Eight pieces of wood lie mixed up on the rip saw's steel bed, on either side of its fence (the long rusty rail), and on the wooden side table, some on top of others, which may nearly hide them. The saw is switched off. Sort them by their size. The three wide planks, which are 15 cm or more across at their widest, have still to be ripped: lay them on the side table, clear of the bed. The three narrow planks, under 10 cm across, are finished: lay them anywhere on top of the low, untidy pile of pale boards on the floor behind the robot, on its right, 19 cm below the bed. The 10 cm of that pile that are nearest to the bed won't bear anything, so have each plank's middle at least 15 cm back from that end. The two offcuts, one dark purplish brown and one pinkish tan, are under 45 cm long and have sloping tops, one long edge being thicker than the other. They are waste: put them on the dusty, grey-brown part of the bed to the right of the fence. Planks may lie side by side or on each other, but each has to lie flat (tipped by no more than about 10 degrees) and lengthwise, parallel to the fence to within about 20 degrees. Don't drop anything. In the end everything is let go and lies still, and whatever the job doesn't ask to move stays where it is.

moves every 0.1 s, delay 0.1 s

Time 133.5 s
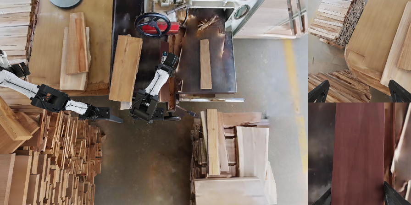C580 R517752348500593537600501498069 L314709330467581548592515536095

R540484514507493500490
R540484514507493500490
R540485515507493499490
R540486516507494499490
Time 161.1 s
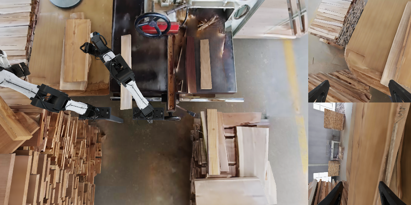C580 R382750387412537530543589514059 L314709330467581548592515536095

R516534495489504488500
R515537493488504488500
R514536492488503489500
R511531491489502491500
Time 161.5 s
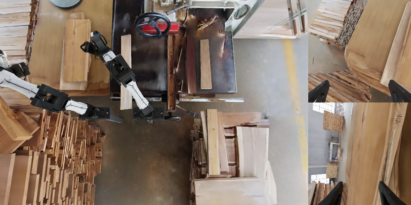C580 R383750388414540532545588513059 L314709330467581548592515536095

R508525491491501493500
R505519493493500494500
R503514494494500496500
R502510496496499497500
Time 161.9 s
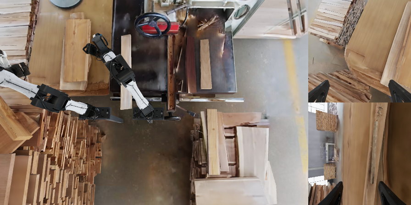C580 R385755386417546531550586507059 L314709330467581548592515536095

R500506498
R499503499
hold
R498500501
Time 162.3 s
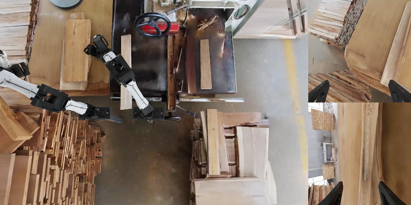C580 R386757385418549529553585504059 L314709330467581548592515536095

R498500501
R498500501
R498500501
R498500501
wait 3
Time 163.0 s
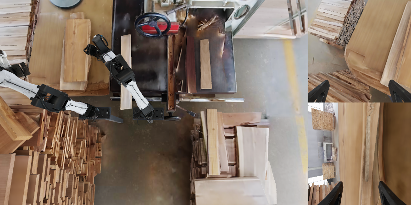C580 R386757385418549529552585505059 L314709330467581548592515536095

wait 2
R499498501
R505494500501501499500
R511489498501501497500
R521483496501502494511
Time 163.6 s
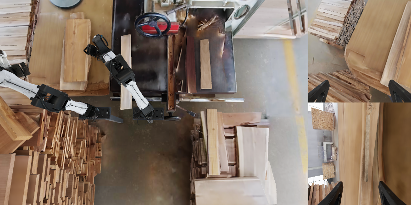C580 R386758385418549529552585505059 L314709330467581548592515536095

R529477493500503491511
R536471488500502488532
R539471485500502486525
R543483480497500482514
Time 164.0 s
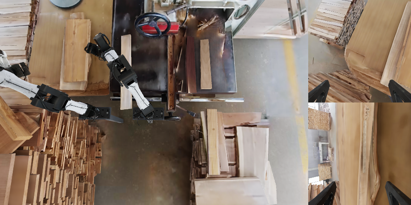C580 R393750385422555530558581506093 L314709330467581548592515536095

R546497474494499479500
R548507469491498476500
R549509467490497475500
R550507466491497475500
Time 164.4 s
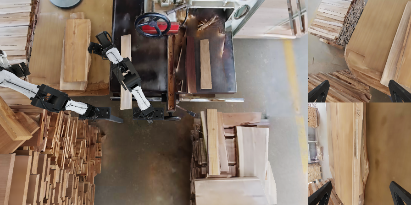C580 R403749380430567526570571503094 L314709330467581548592515536095

R550502467492496476500
R550497468493496476500
R550495469494496476500
R549495468494496476500
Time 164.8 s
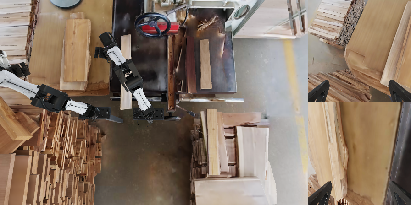C580 R416753371447584516585553501094 L314709330467581548592515536095

R550495468494496476500
R551496468494496475500
R552496469494496475500
R553497471495497475500
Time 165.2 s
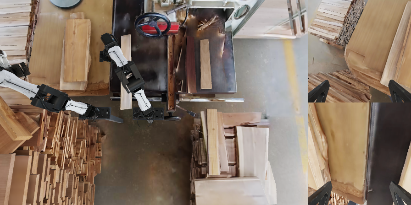C580 R426754365463592509593537502094 L314709330467581548592515536095

R551498474495498476500
R542497479497498481500
R538499480497499483500
R535500482497500485500
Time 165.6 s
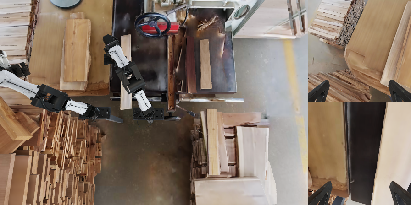C580 R436755361478597505598522504094 L314709330467581548592515536095

R534501481496500486500
R532501481496500487500
R527499482497500489500
R524499483497500489500
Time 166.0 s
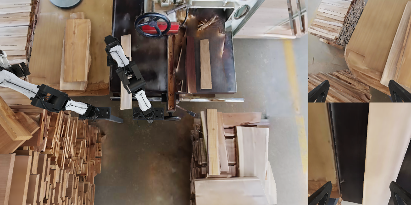C580 R441757360487599504599513505094 L314709330467581548592515536095

R524498483497501490500
R524498483497501490500
R524499483496501490500
R524499483496501490500
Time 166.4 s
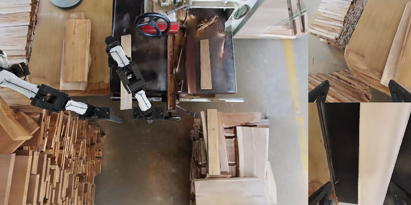C580 R444758359491600504600509505094 L314709330467581548592515536095

R522498483496501491500
R519498483496501492500
R517498483496500493500
R516498484496500494500
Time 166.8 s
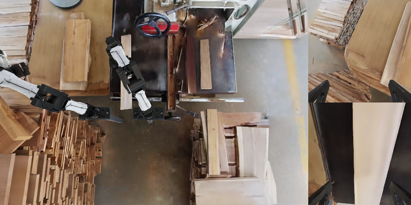C580 R445758359494600504600506504094 L314709330467581548592515536095

R516498484496500494500
R516498484496501494500
R514496486497501495500
R509494491499501497500
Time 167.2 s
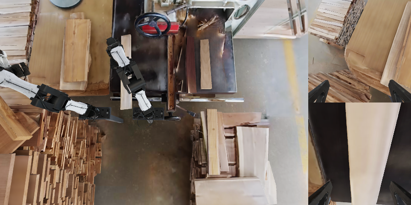C580 R448759357497600501600503505094 L314709330467581548592515536095

R504495496
R502498498
hold
R500502500
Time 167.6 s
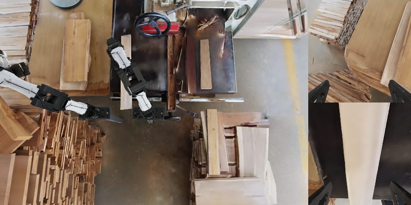C580 R450757355499600501600501505094 L314709330467581548592515536095

hold
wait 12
R501507500
R503512500500502500500
R504519499
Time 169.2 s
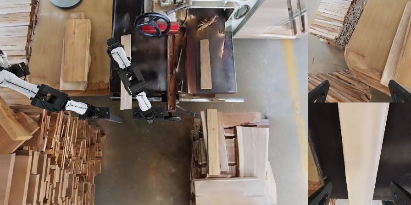C580 R450758355499600501600501504094 L314709330467581548592515536095

R503522499
R501522500
R500517500
R500516499
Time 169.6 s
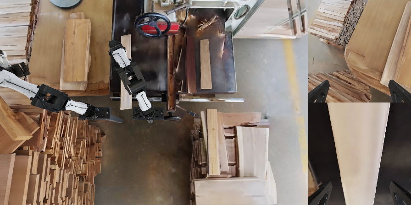C580 R451763355499600501600501502094 L314709330467581548592515536095

R500514499
R501515499
R501516498
R501516497
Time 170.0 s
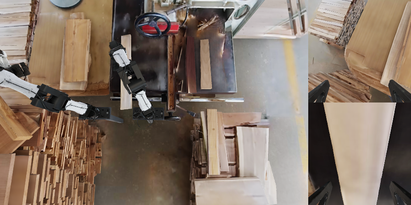C580 R450765356498600502600502502094 L314709330467581548592515536095

R501515497
R501511497
R501509497
R501507497
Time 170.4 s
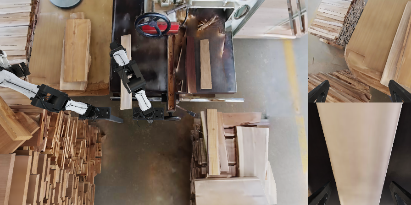C580 R450767356498600502600502502094 L314709330467581548592515536095

R501507497
R502507496
R502507496497500499500
R502506496497500499460
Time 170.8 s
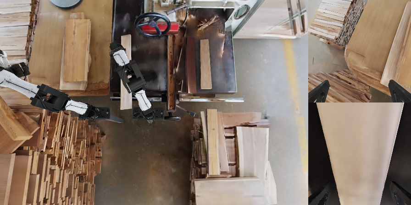C580 R450768356498600502600502502094 L314709330467581548592515536095

R501503497498500499460
R500501498499500500460
R500500498499500500460
R500500498499500500460
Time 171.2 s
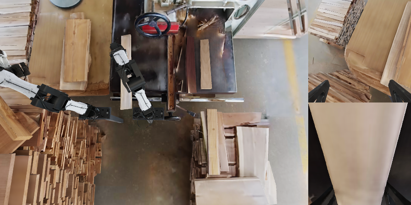C580 R451769356499600501600501502072 L314709330467581548592515536095

R500500498499500500460
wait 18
R501492500
R501484502
R500468506500495499490
R500452512500491500490
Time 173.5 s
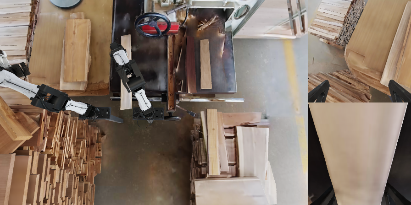C580 R451768355500600500600500502072 L314709330467581548592515536095

R498450517502484501490
R496454522504478503490
R495463522504473503490
R496468519503470502490
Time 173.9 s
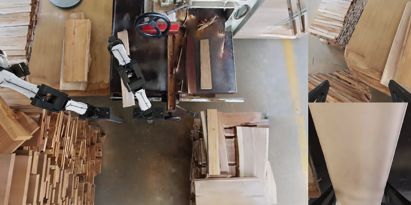C580 R451758359501600498599500514072 L314709330467581548592515536095

R496469520503469502490
R496467521504468503490
R501467520505469503490
R506468517505470503490
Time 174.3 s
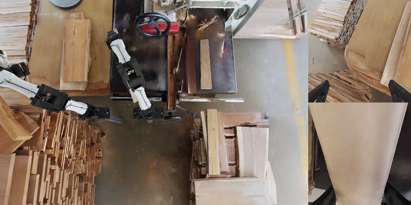C580 R450753363501600495592501540072 L314709330467581548592515536095

R520473509505472503490
R532477504505472503490
R534478501506475503490
R537475498507476504490
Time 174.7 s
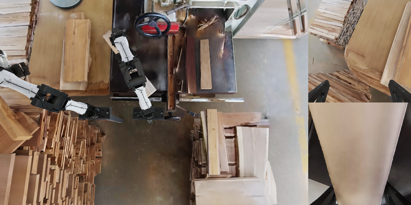C580 R457752364502600492580503560072 L314709330467581548592515536095

R535470500510476505490
R536470501511476505490
R538472501511477504490
R539475501511477504490
